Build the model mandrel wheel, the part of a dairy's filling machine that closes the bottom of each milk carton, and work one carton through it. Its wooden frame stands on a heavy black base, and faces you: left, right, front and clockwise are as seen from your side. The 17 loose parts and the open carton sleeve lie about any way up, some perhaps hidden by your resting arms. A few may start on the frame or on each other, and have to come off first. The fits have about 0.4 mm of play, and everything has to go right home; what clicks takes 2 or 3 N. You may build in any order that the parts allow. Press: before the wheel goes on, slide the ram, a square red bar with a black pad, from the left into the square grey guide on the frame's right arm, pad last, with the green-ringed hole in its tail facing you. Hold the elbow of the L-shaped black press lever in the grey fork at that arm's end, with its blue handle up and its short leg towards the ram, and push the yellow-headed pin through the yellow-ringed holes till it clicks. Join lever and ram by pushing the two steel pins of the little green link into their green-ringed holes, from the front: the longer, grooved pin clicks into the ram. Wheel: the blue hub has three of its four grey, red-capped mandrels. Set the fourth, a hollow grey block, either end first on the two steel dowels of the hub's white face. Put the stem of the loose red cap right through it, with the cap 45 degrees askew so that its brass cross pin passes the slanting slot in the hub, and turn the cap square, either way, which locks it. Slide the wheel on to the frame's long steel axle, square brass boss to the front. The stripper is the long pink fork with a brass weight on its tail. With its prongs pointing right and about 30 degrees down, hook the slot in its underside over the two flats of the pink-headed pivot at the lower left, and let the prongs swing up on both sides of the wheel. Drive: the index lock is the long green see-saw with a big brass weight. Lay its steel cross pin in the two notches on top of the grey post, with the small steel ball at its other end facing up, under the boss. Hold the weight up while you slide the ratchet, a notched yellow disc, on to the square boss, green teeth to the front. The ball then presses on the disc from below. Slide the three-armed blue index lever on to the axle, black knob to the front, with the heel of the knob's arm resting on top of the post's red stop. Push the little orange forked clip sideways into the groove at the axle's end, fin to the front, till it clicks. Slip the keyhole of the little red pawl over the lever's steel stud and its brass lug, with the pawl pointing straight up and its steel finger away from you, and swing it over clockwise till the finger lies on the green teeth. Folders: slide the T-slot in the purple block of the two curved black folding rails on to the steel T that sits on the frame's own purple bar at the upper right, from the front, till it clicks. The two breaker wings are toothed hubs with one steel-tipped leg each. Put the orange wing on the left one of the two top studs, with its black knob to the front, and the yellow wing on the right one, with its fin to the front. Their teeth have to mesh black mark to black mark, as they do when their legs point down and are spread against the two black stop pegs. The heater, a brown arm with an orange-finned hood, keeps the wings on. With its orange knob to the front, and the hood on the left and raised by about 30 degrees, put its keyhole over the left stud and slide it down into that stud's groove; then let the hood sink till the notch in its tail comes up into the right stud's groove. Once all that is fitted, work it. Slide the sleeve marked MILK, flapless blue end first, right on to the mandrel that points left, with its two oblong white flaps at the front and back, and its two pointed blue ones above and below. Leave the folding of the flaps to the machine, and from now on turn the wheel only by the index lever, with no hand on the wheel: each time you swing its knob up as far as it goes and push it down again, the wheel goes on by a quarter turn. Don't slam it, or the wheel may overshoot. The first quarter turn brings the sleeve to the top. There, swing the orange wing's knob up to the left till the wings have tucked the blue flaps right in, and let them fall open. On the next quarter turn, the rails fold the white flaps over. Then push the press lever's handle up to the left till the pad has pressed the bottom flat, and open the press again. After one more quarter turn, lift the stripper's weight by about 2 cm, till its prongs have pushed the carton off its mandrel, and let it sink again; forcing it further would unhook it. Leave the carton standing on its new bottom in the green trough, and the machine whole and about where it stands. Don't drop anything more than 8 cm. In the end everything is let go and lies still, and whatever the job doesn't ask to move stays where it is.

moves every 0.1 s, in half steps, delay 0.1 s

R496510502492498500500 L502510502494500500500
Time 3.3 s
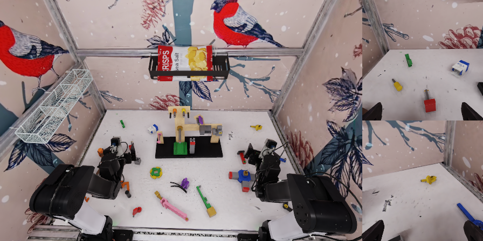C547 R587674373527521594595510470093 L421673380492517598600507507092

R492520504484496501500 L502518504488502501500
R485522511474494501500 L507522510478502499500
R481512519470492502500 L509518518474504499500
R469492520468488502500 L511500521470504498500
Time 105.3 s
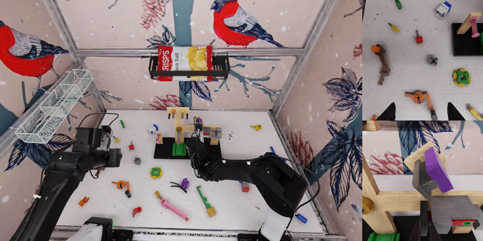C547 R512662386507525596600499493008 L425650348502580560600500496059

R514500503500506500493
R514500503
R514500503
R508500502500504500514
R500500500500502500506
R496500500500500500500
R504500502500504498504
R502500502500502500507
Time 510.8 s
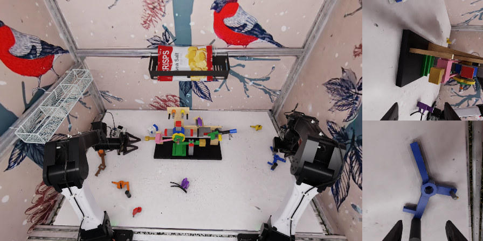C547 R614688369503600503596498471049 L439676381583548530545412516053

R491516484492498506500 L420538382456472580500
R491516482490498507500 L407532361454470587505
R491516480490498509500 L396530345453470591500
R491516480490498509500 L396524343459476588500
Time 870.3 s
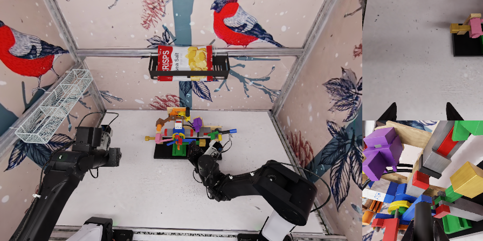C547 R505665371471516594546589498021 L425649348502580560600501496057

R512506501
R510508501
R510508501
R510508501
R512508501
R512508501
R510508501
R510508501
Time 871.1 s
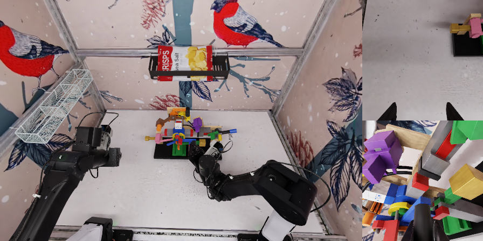C547 R506665371472516595545589498021 L425649348502580560600501496057

R508508502
R510508499
R510508501
R510508501
R510508501
R508508500498502494500
R506508500495502490500
R510502499495504486500
R512496499495504484500
R512490499497504484500
R510486501499504486500
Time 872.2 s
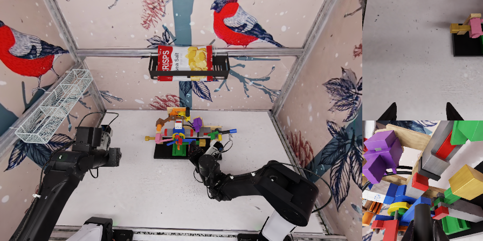C547 R506665371472517594547588498021 L425649348502580560600501496057

R508486502499504490500
R508488504500504492500
R508486504500504494500
R508486504502504494500
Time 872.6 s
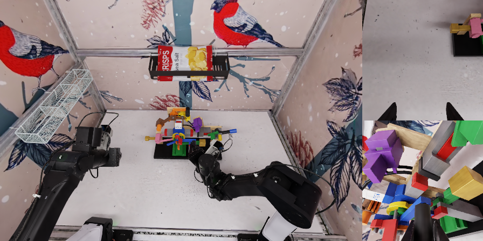C547 R506665371472519594549587497021 L425649348502580560600501496057

R508486504502504494500
R508486504502504494500
R506486504502504496500
R508486504502504496500
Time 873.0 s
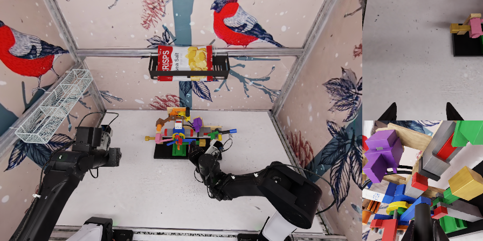C547 R506665371472519594549587497021 L425649348502580560600501496057

R506486504502504496500
R508486504502504496500
R508486504502504496500
R508486504502504496500
R506486504502504496500
R508486504502504496500
R506488504502504496500
R506486504
R506486504
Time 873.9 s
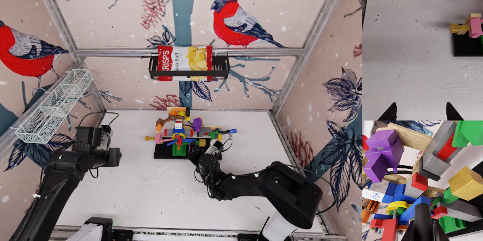C547 R506665371472519594550586497021 L425649348502580560600501496057

R506488504
R506488504
R506486504
R506486504
R506488504
R506486504
R506488504
R506488504
R506488504 L501486524515504511500
R506486504 L505470548529506522500
R506488504 L530444579552512539494
R506488504 L555426599569516550494
R506488504 L583412590581514548491
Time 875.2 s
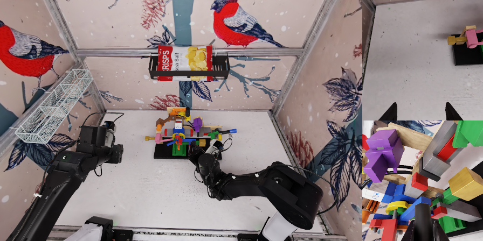C547 R506664371472520594551586497021 L429645354498571570599512490053

R506488504 L594398577586506542494
R506488504 L594392543586498528490
R504488504 L591386517583490514493
R502490502 L575392484576484500491
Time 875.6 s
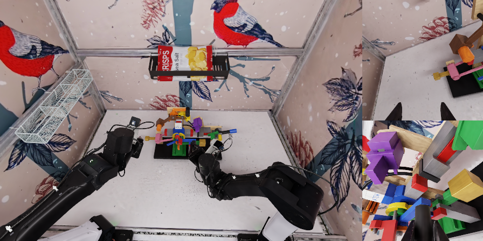C547 R507664371474520594551586497021 L448635363499540591592536485042

R500492502 L566402462568480490494
R496494500 L555420439555478481492
R496494500 L548434423545478474495
R496494500 L563456439533490484500
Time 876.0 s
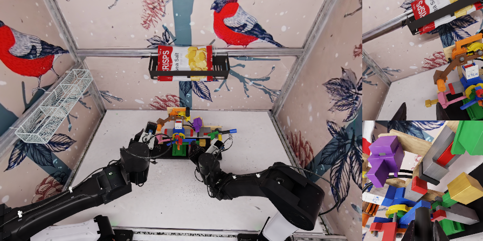C547 R507664371475520595552585496021 L464623356501510600593537496032

R496494500 L576474460526500499500
R496494500 L593492511523506523500
R496494500 L607502546522512541500
R496494500 L610512570525516551500
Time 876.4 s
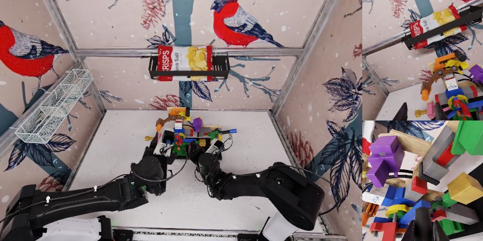C547 R507664371475520595552585496021 L479621352502497600591541499031

R496494500 L610506578527520551500
R496494500 L592498577526520541500
R496496500 L580496576522518533500
R498496500 L551486559517514517500
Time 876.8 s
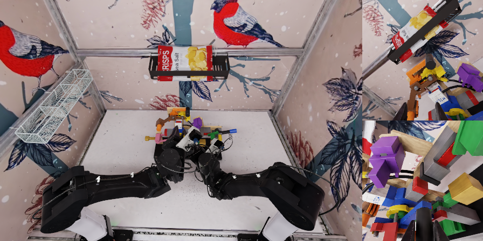C547 R507663371475519595552586496021 L494629366510492599576565498031

L532480544512510507500
L519480521510508501500
R496498498 L515484509508506500500
R496498498 L512490501506506500500
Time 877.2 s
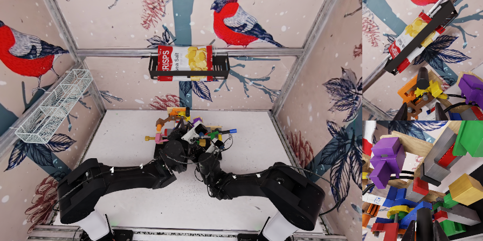C547 R507663372475519595552586496021 L498628374513489599572569499031

R496498498 L510494499
R496498498 L508494500
R496498498 L508496500
R496498498 L506496500
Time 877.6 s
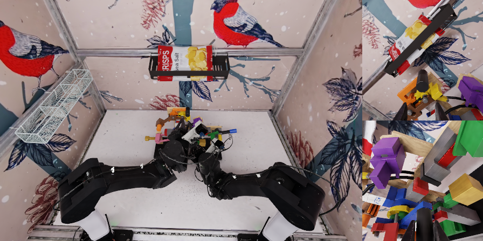C547 R507663372475519595552586496021 L498627374514488598572570498031

L506498502
L506500502
L506500502
L504500502
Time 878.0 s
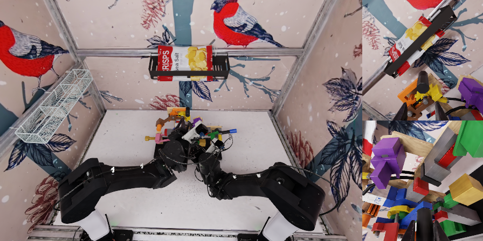C547 R507663372475519595551586496021 L499627374515487598572569499031

L504500500
L504498500
L504498500
L504500500
L504500500
L504500500
L504500500
L504500500
L504500500
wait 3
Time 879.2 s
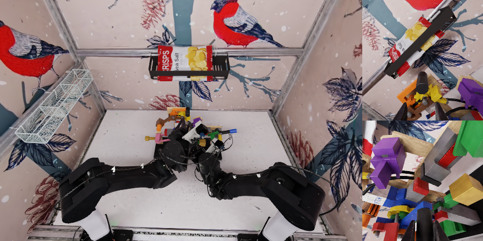C547 R507663372475519595551586496021 L499627374515487598572569498031

hold
L505500510
L509500518498502500500
L510498530
L508496534
L508500532
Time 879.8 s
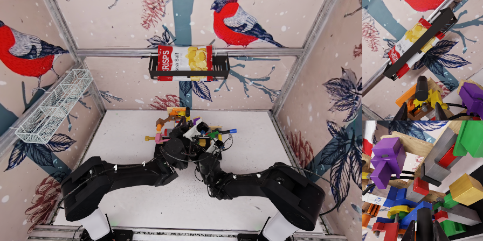C547 R507663372475519595551586497021 L500626377515486598572569499031

L507506524
L507510520496502502489
L505508518496502502489
L505506520496500500494
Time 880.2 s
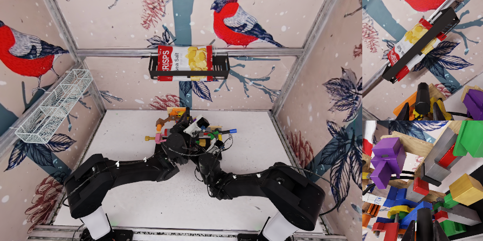C547 R507663372475519595551586497021 L501625380515486598572569499024

L505504520
L503504518
L501506516
L501508510
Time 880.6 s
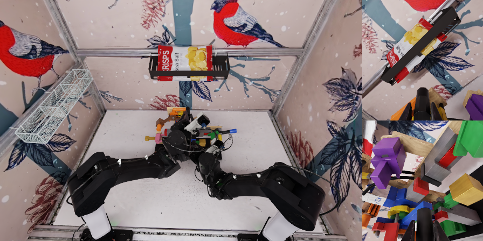C547 R507663372475519595551586497021 L501625383515486598572569499021

L500508508
L500508504
L500506504
L500506504
L500506504
L500506504
L500508504
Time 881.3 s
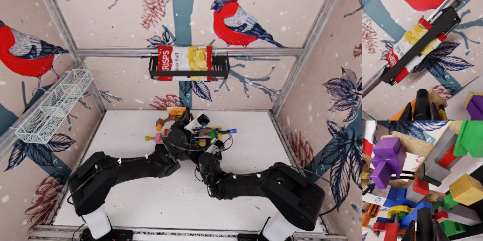C547 R507663372475519595551586497021 L501625384515486598572569499021

L500506502
L500506502
L500504500
hold
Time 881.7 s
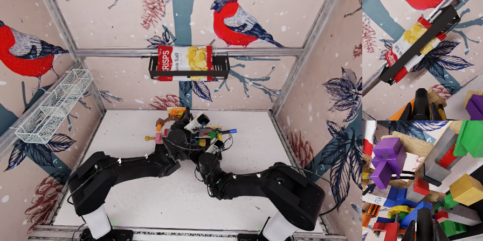C547 R507663372475519595551586497021 L501625384515487598572569498021

hold
L498500500500500496500
L496496500500500494500
L488486501499500488500
L482478501499500482500
L474468501499500478500
L466456498499502474500
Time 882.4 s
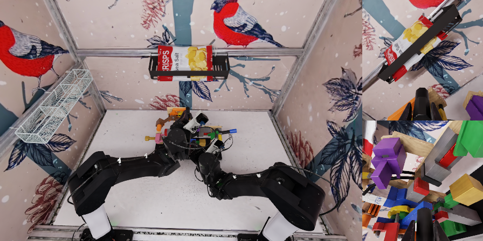C547 R507663372475519595551586497021 L501626385515487598575566497021

L458450496501500472500
L448446495502500470500
L446452495502498470500
L448466495501498474500
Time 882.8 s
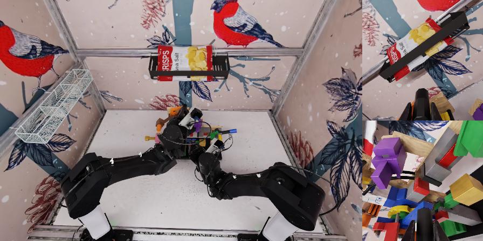C547 R507663372475519595551586497021 L497620385514486598582556496021

L460482494499500482500
L468492492497500486500
L468496494497500488500
L466496494499498488500
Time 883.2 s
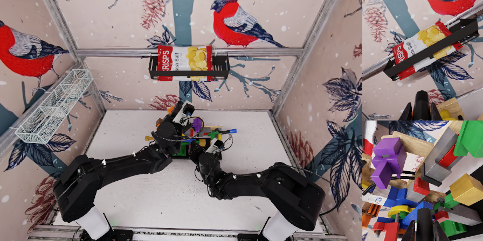C547 R507663372475519595551586497021 L492617386513484598588548496021

L464496494499496490500
L466496492500496492500
L467492490500498492500
L471492489500498494500
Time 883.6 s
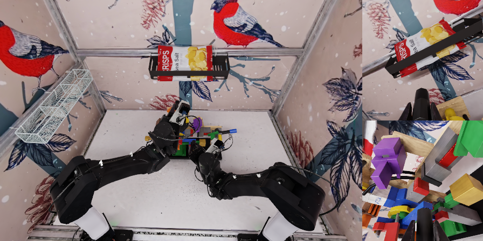C547 R507663372475519595551586497021 L489617386512485598589545496021

L478492491
L485496491
L485496491
L485496491
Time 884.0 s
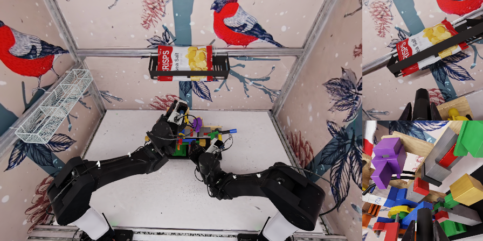C547 R507663372475519595551586497021 L488616386511485598590543496021

L485496491
L485496491
L485496491
L485496491
L486496493
L488494495
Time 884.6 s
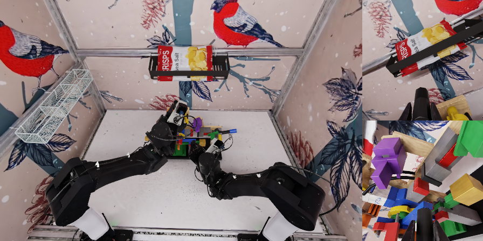C547 R507663372475519595551586497021 L488617385513485598590544495021

L488494497
L488494499502496496500
L488492499502496496500
L490492499502496496500
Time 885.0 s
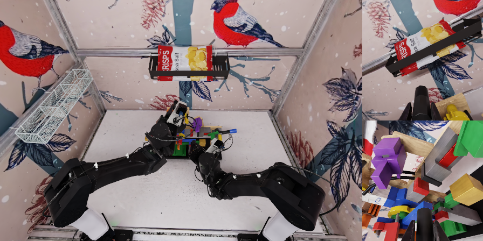C547 R507663372475519595551586497021 L488617385514485598590544494021

L490492499502494496500
L490492499502494496500
L490492501502494496500
L488492501502494496500
L488492501502494496500
L490492499502494496500
L488492499502494496500
L488492501502494496500
L490492501502494496500
L490492499502494496500
L500494498502496502500
L510496497502496508500
L524500497503494516500
L534500498505492522500
L548508499505494526500
L558516501505498528500
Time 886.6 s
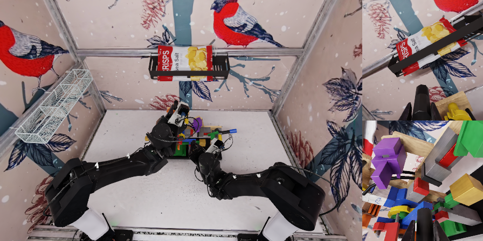C547 R507663372475519595551586497021 L489617384512485598587549497021

L558524501504498530500
L554526501504498530500
L548526499505498526507
L542526498505498524507
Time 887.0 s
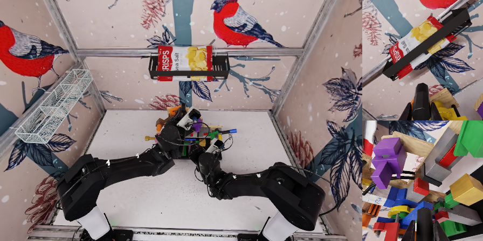C547 R507663372475519595551586497021 L496622384514487598579562497022

L529520486505498516507
L521514473505498510500
L509508449504500504500
L500510432502502504500
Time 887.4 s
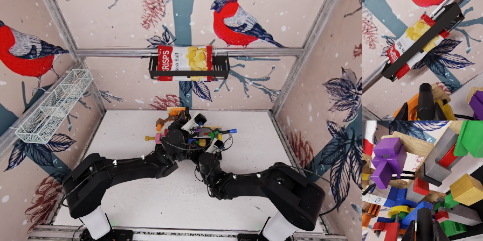C547 R507663372475519595551586497021 L499626382514488598573568498029

L479478415502506498507
L461438408504510492507
L435410403505512486510
L421408400503514484507
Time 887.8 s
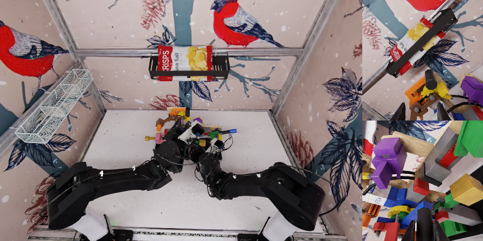C547 R507663372475519595551586497021 L494622369517487598574567496037

L413434400499516486510
L413460402495520488506
L426506434486520499509
L440542465476520507506
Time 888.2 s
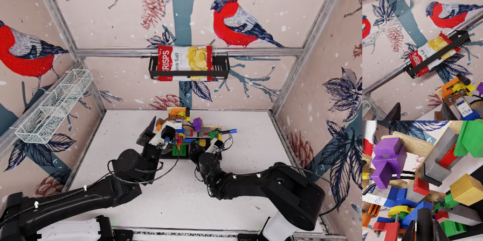C547 R507663372475519595551586497021 L476604352521479595584555493048

L455592522457514518509
L463632562437506525506
L450658575419500520505
L443664563408498511500
